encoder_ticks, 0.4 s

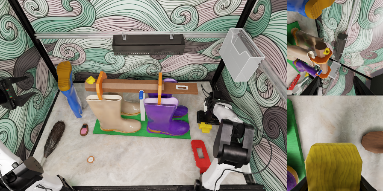R joints -15 101 70 -44 0 -7, 360 -395 65, 24 -5 -97, -15 -99 1, 66. L joints 42 86 123 -89 61 -57, 285 372 457, 82 -43 -37, 44 7 89, 57. Camera -127 -56 888, 64 1 -77, 0 -100 -1
1879,3203,2840,1546,2043,1972,66,2529,3022,3442,1034,2745,1394,57

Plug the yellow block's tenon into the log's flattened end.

1880,3063,2816,1542,2028,1977,25,2435,3019,3442,1047,2765,1423,58
